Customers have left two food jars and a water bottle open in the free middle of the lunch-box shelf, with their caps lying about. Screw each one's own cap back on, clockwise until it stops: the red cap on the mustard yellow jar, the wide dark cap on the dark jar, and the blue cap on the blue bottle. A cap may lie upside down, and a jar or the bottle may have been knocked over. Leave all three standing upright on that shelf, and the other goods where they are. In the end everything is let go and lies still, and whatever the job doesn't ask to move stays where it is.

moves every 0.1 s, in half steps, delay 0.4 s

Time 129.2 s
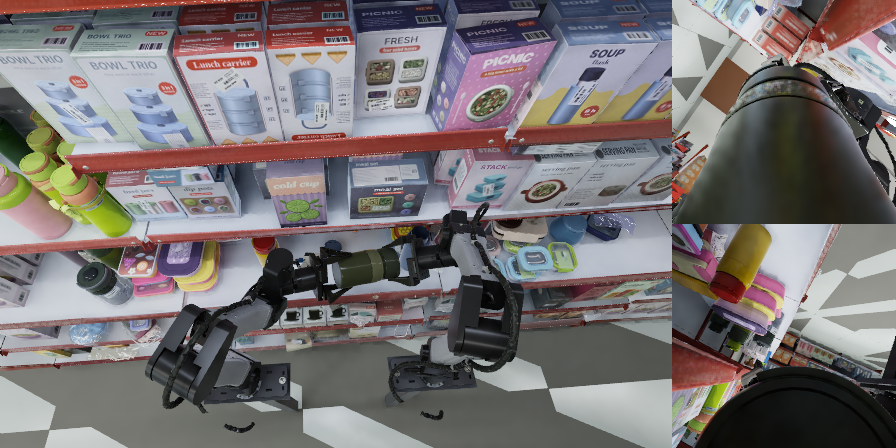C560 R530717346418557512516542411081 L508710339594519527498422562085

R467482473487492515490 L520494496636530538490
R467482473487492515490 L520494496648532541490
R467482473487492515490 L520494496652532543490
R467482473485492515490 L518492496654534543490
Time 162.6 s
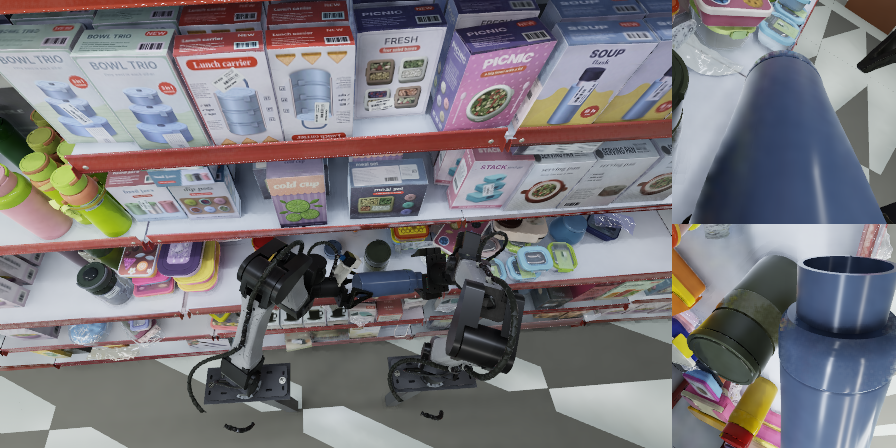C560 R552741350455582536506543410093 L519751343591537516532456416075

R409578538536442431500 L393586429436462552490
R407582542542442428500 L377580445441452557490
R410578544550444425500 L360570466449442563490
R410572548556446425500 L352564483456436566490
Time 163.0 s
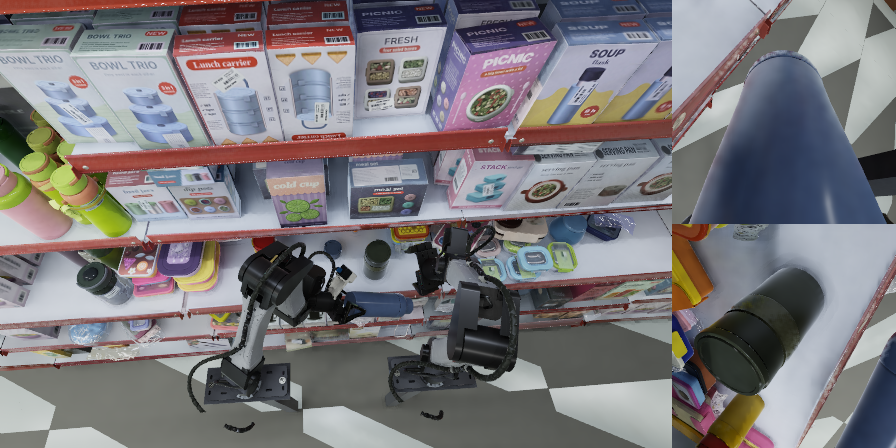C560 R545744355463585539533551420093 L510765328582557504546438437075

R414564552563450422500 L344556486462434570490
R417556558569452422500 L337552478462432572490
R418536571578458423500 L333542471460434574490
R419522579584464424500 L332534465460434574490
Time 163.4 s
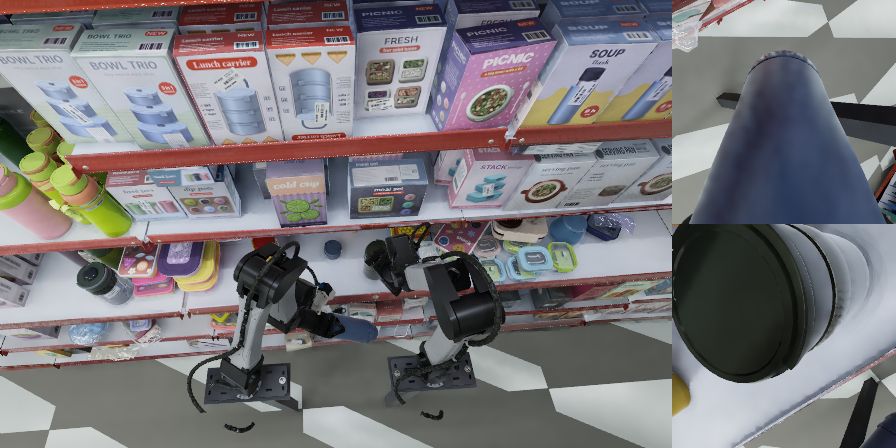C560 R525756357472587541570547446093 L493777320562579501574442467075

R424526573578470433500 L349522467464440567490
R429536562567474442500 L365514472467446559490
R469540563546488458500 L393510475472458545490
R502540568530500471500 L418508477475468534490
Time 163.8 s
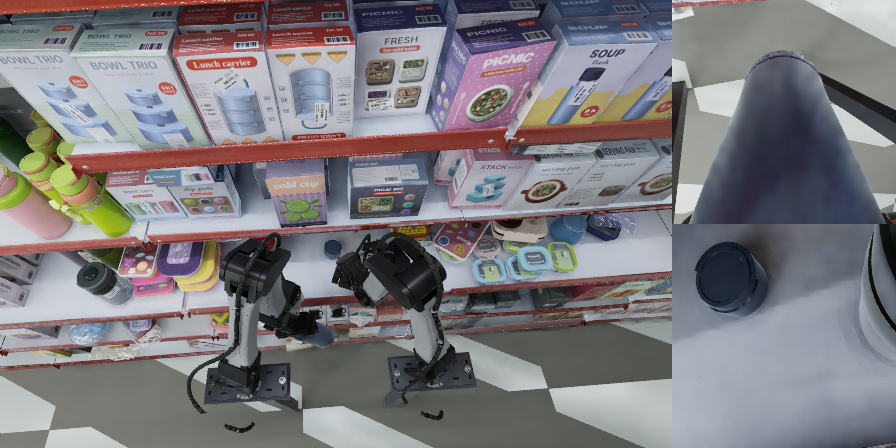C560 R503770362486578561597525491093 L466786319526596500596474510075

R525530560518508480500 L447504469480482522490
R538528549511512485500 L467500465481490516490
R540524523507510485500 L479498462485496509490
R537522505503508486500 L481498466487496507490
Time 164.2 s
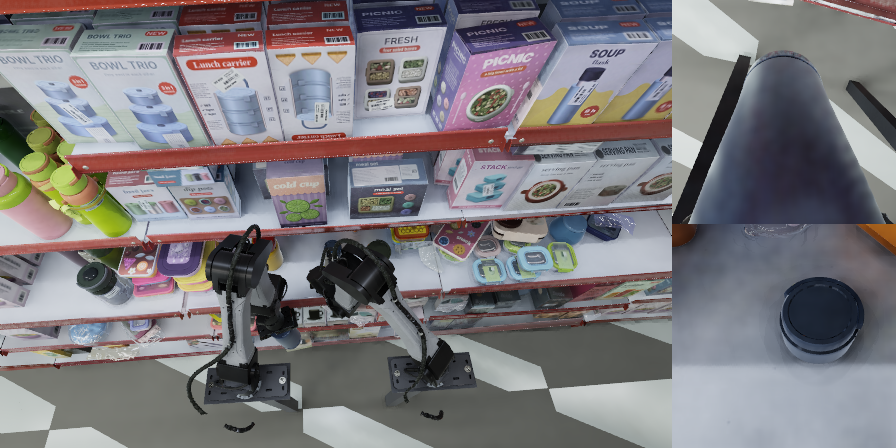C560 R489777369488563576599507510093 L452788321507600497594494534075

R536520497501508488500 L483498467487496507490
R534520497501508488500 L483498467487498507490
R534520497501508488500 L483498467489498507490
R534520497501508488500 L483498469489498507490
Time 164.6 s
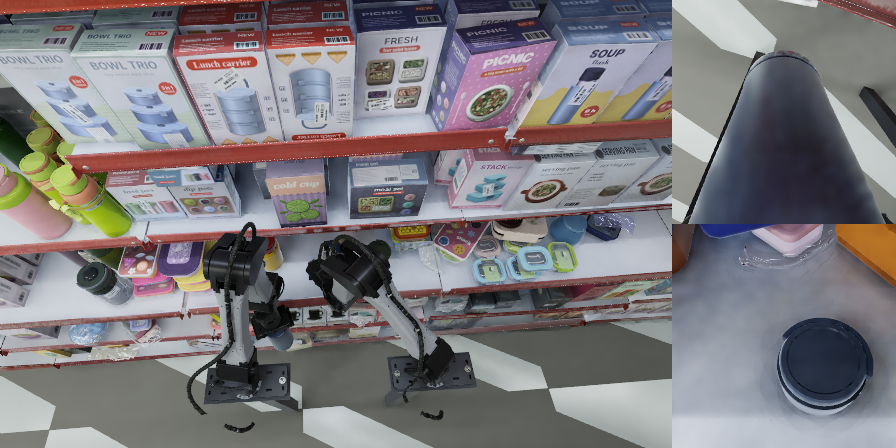C560 R489778377490559580600504509093 L449788321503600494592500538075

R534520497501508488500 L485498469489498507490
R534520497501508488500 L485498469489498507490
R530518495501506490500 L483498469489498507490
R522510498499504492500 L483498469489498507490
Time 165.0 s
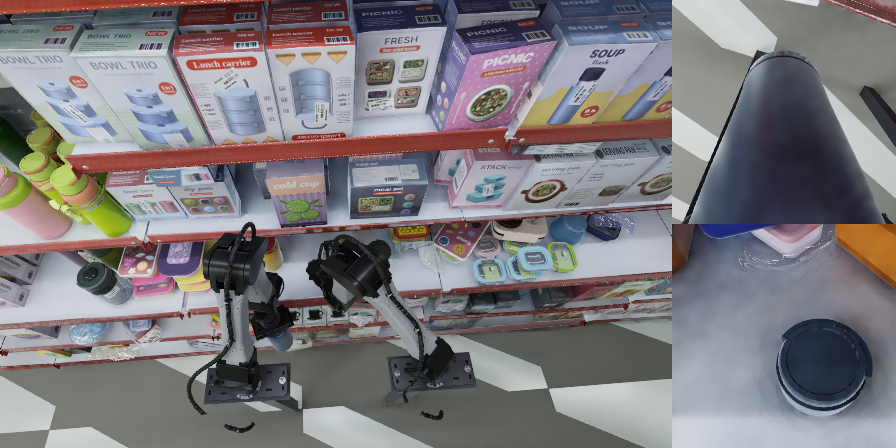C560 R489778377490559580600504509093 L449788321503600493592500539075

R514504499 L485498469489498507490
R510502497 L485498469489498507490
R510502497 L485498469489498507490
R508502497 L485498469489498507490
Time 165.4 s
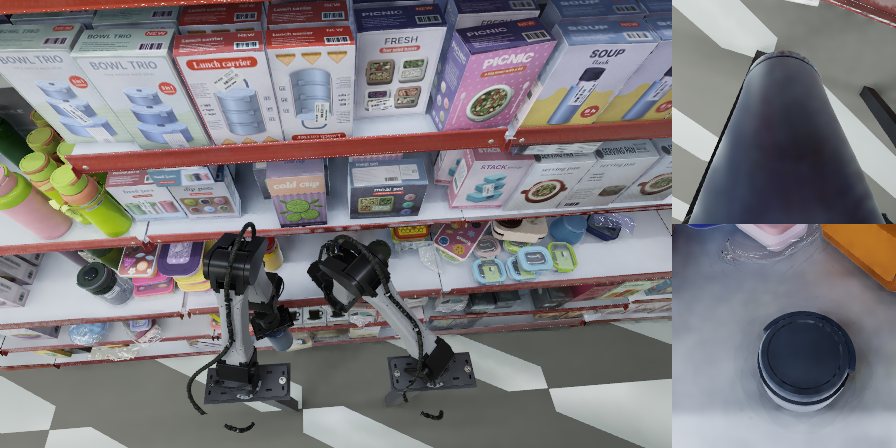C560 R492780377494559581600500507093 L449788321503600493592500539075

R508502497 L485498469489498507490
R508502497 L485498471489498507490
R508502497 L488498477490498505490
R508502497 L492498483494498503490
R508502495 L495500488
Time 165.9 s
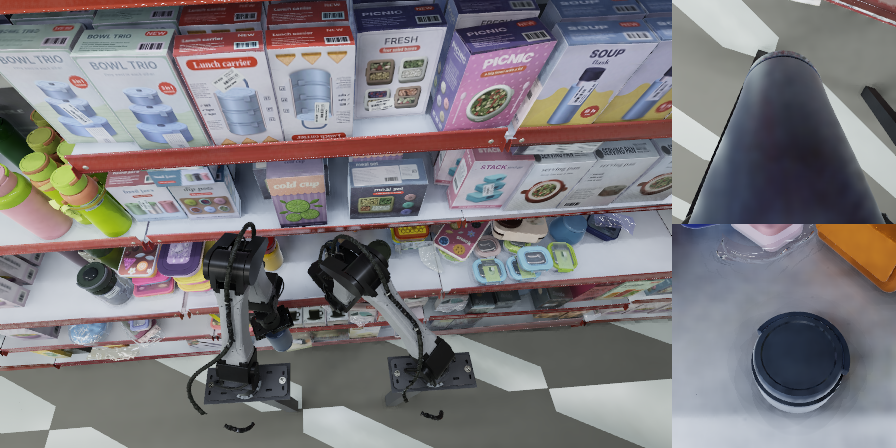C560 R492780377495559581600500506093 L449788320502600493592501539075

R506502495 L495500490
R504502496 L497500492
R504500498 L497500494
L497500494
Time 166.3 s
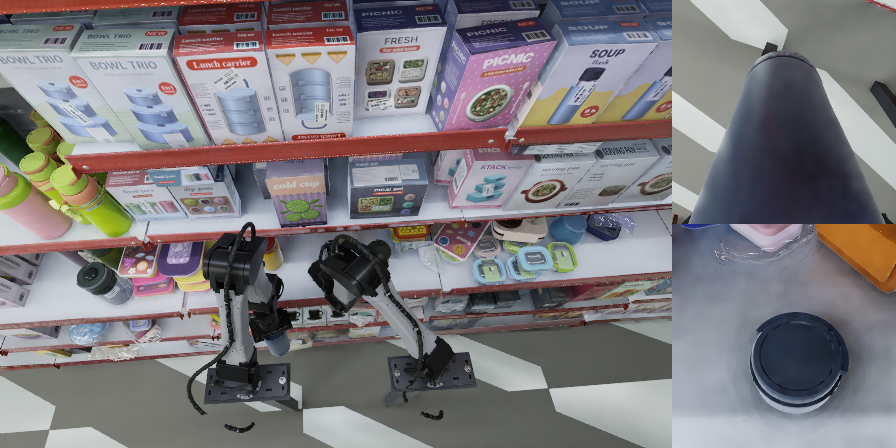C560 R493780377495559581600499506093 L447788318500599489592504539075

L497500494
L497500494
L497500494
L497500494
L498500496
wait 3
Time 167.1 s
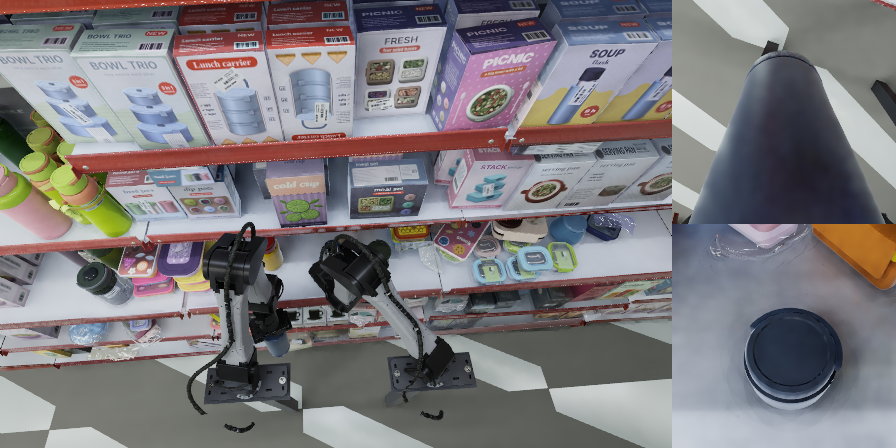C560 R493781377496559581600499506093 L447788317500599489592505540075

hold
R497504514
R496510528
R494518545
R492530551498496500500
R494546543494494499500
R493554539494492497500
R489556537494492497500
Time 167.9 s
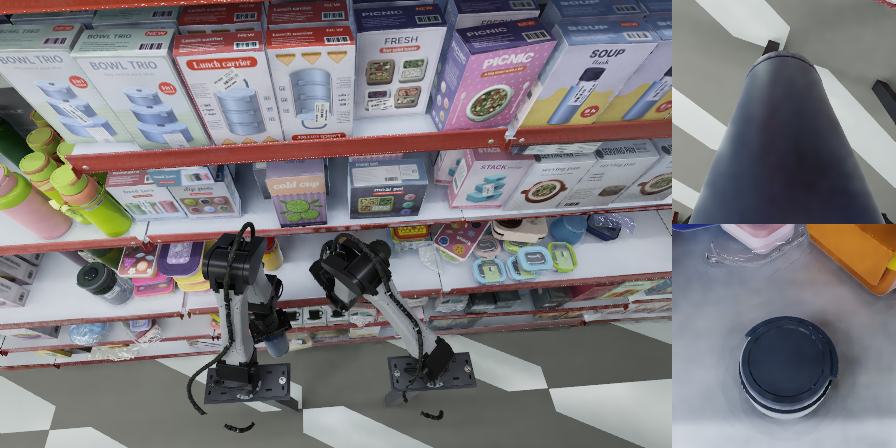C560 R494780380497558581600499504093 L447788317500599489592505540075

R487554539494494499500
R491544531496494500500
R492536525
R493528511496496500500
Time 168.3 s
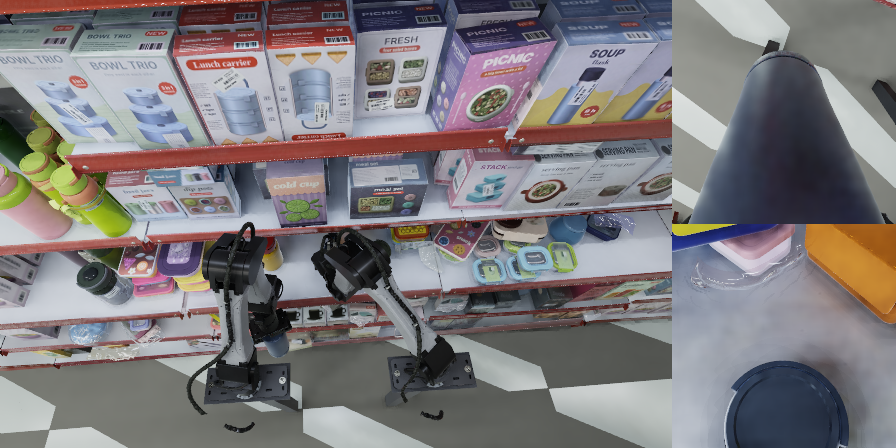C560 R494785389498557582600499504093 L447788317500599489592505540075

R490524503496496500500
R490520497496496500460
R492518495496496500460
R492520495496496500470
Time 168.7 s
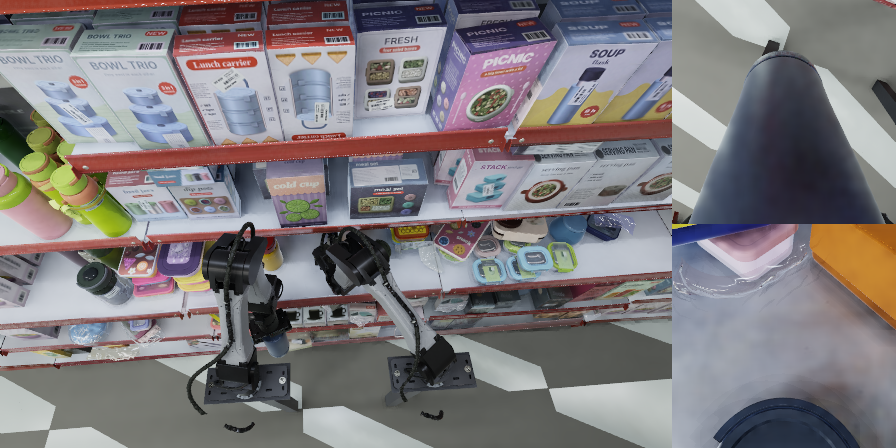C560 R494789395498557582600499504093 L447788317500599489592505540075

R492520495496496500482
R492518495496496500482
R492518495496496502482
R491500491496496500490
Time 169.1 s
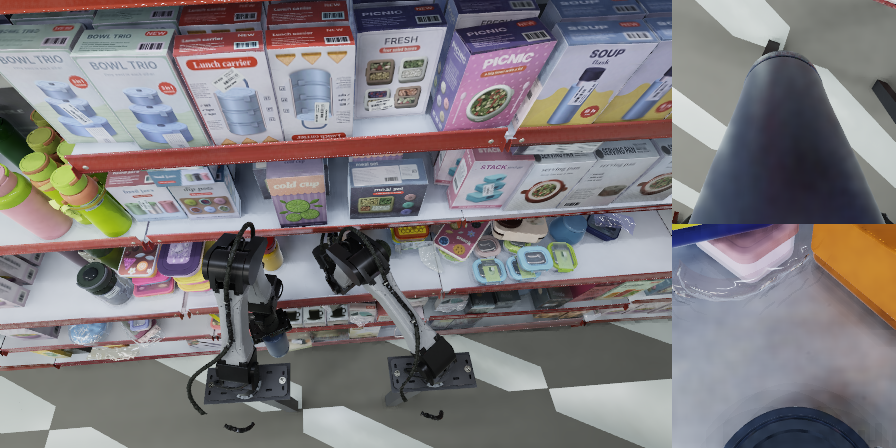C560 R494789395498557582600499504063 L447788317500599489592505540075

R493484489494496501490
R492464479492494501490
R489446471488494503490
R481448441481488508490
R478462412471484511490
R490478368455480512490
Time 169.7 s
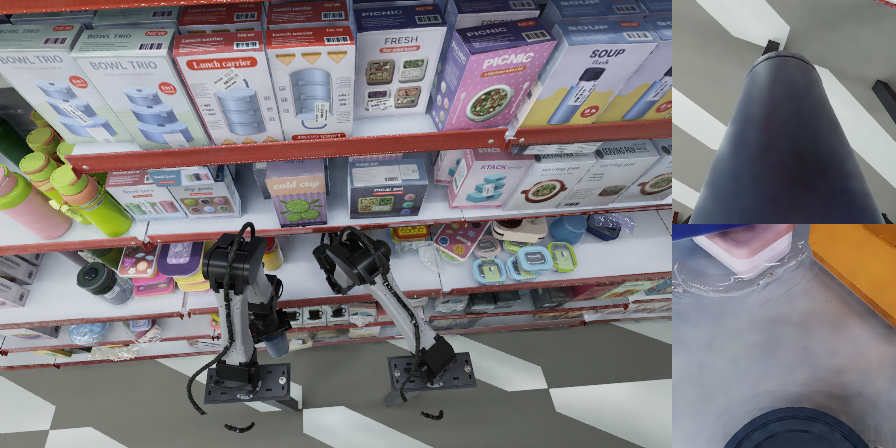C560 R495789394499559581600497504063 L447788317500599489592505540075

R506488343443478511490
R530476337433482516490
R544464343430486522490
R557450354426494531490 L522486498499490490490
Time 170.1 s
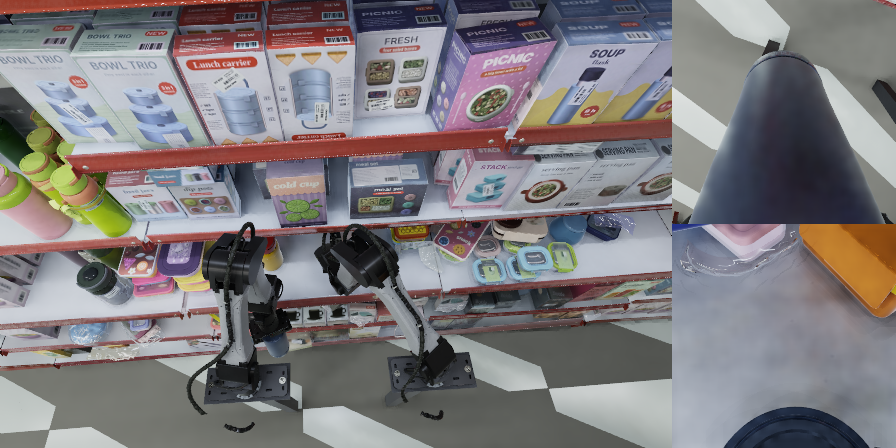C560 R497781381495569572600498509063 L447788317500599489592505540075

R572446363425502535490 L544472496500478478490
R575444369421510541490 L588440496500456456490
R569444367418514547490 L627412507503438438490
R564440380417524558490 L650388515503436423490
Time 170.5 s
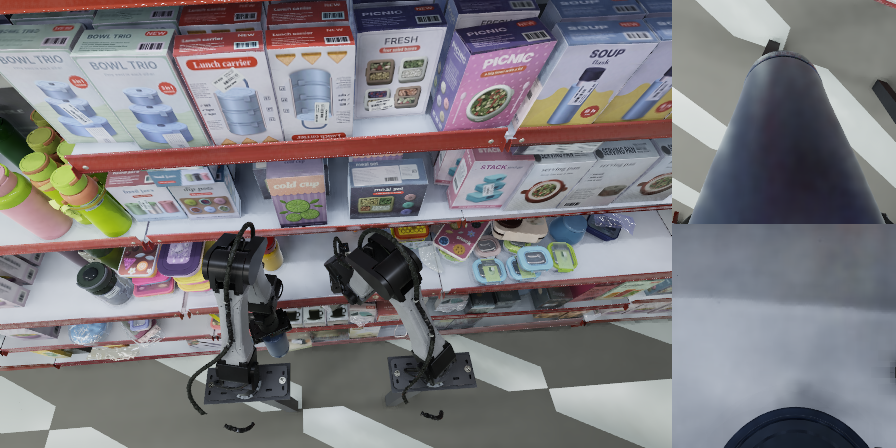C560 R505774358485587547598508516063 L447788317500599488591505540075

R558434388415532566490 L657378522505438415490
R550428409420540573490 L648368521500444412490
R538424424425546579490 L642360522498452410490
R524418456433550582490 L635348530498460410490
